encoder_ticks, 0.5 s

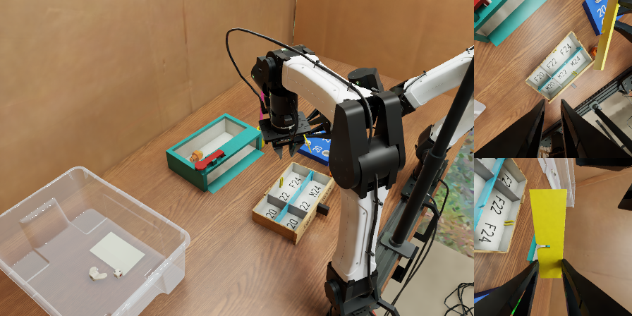R joints 13 67 21 22 -29 -94, 306 -97 161, 67 65 -36, 36 14 92, 33. L joints -30 100 95 -81 8 11, 275 62 202, -2 -16 -99, -66 -74 13, 24. Camera -44 666 779, 46 -60 -66, -79 -61 0
2196,2811,2282,2301,1719,984,33,1706,3184,3129,1126,2145,2174,24

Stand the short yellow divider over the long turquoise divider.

2302,3014,2274,2604,1711,933,27,1694,3214,3231,1064,2164,2044,28
